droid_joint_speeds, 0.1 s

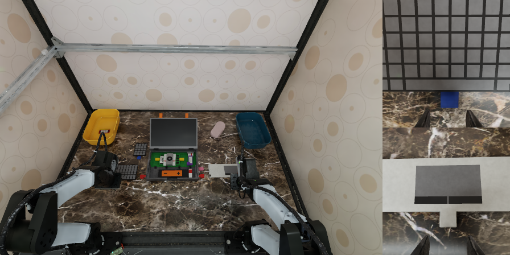R joints 5 62 23 -20 2 4, 250 -289 47, 51 1 -86, 1 -100 -1, 40. L joints -5 77 32 -29 -2 -5, 245 288 23, 28 1 -96, 0 -100 -1, 36. Camera -129 -50 875, 65 -2 -76, -1 -100 2

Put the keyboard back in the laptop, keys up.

[0.00, 0.00, 0.00, 0.00, 0.00, 0.00, 0.56, 0.02, 0.09, -0.04, 0.15, 0.03, -0.01, 0.62]
